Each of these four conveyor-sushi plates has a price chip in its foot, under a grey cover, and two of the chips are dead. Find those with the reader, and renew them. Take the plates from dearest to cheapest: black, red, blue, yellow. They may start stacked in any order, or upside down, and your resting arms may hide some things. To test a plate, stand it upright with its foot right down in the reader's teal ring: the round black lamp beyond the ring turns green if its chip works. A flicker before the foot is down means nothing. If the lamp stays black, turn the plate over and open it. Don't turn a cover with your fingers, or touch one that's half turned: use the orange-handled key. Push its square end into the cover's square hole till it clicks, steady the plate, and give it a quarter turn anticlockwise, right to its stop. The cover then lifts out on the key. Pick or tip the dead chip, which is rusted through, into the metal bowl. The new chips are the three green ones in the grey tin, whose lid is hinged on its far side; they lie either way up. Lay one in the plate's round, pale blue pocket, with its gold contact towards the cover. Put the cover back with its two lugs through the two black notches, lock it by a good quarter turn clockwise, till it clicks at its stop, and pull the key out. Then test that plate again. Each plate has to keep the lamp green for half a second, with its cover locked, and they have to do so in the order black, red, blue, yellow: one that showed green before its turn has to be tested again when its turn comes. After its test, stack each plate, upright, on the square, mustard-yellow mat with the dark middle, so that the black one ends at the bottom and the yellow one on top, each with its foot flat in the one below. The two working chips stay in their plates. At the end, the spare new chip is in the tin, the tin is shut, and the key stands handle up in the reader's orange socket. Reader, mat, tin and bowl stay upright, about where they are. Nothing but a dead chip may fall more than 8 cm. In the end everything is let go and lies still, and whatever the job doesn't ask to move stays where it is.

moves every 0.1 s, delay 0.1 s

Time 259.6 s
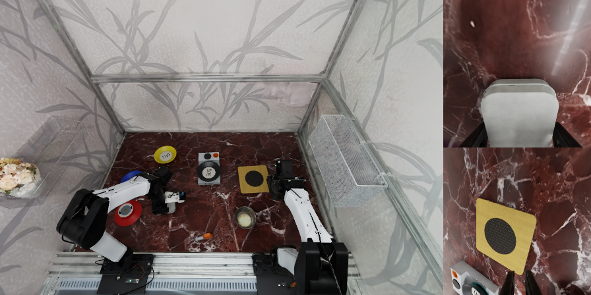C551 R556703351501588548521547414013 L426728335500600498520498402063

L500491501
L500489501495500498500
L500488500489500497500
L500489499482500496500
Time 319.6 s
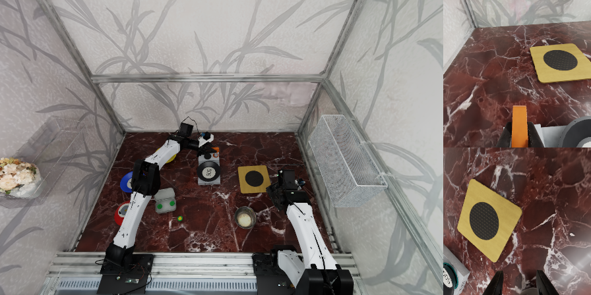C551 R556703341501588548547542423035 L489710408593538498497503400012

L500511500503498501490
L501508501504497501490
L502504501505497500490
L502502501505497500490
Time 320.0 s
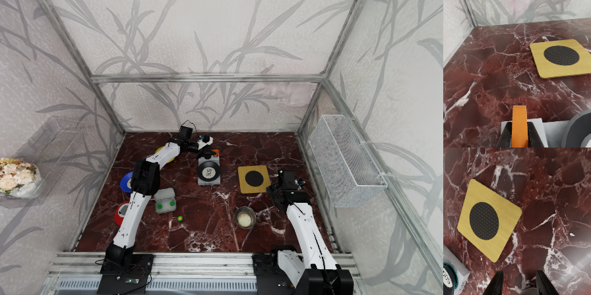C551 R556703341501588548547542423035 L489713408594535498496505400012

L501504501504497501490
L501503501503496502490
L501503502502496503490
L501503503502495504490
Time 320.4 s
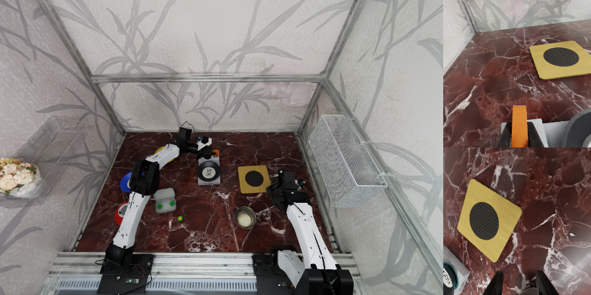C551 R556703341501588548547542423035 L488713407595533499496507400012

L501503503501495504490
L501503503501495504490
L500503503501496504490
L500503503500496504490
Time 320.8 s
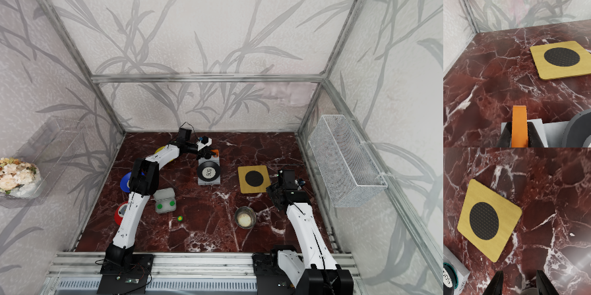C551 R556703341501588548547542423035 L488713407594533500497508400012

L500503503500497503490
L500503502500498503490
L499503502
L499503502
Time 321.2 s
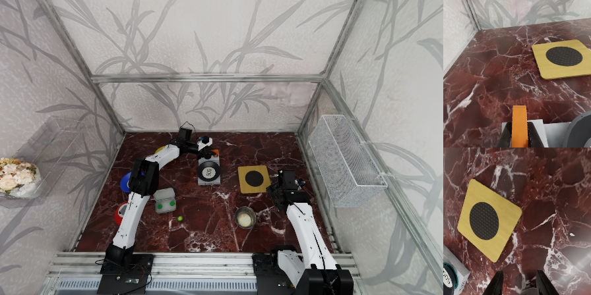C551 R556703341501588548547542423035 L489713408594535501499507400012

L499503502501499501514
L499503502501499501512
L499502502501500501510
L501496498501502498500
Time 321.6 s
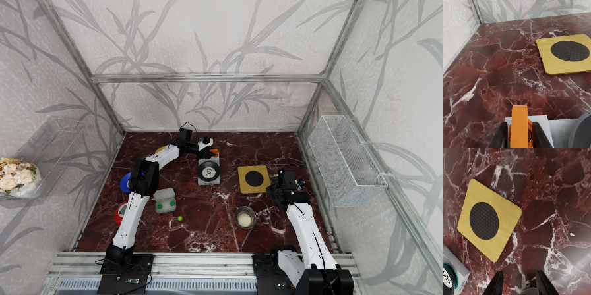C551 R556703341501588548547542423035 L488716409592539505502508400023

L502493497500503497500
L502493497500503497500
L499492497500503497509
L495491497500503497509
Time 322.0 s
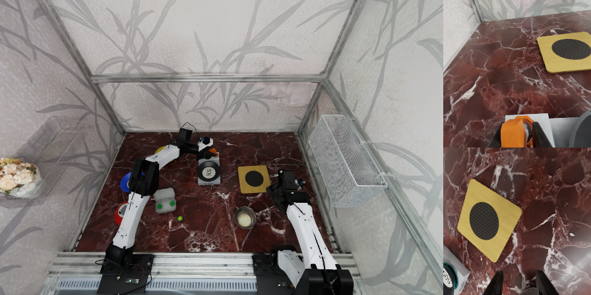C551 R556703341501588548547542423035 L488716409592539505502508400027

L485488497500502497505
L477484497
L469482498
L465477498
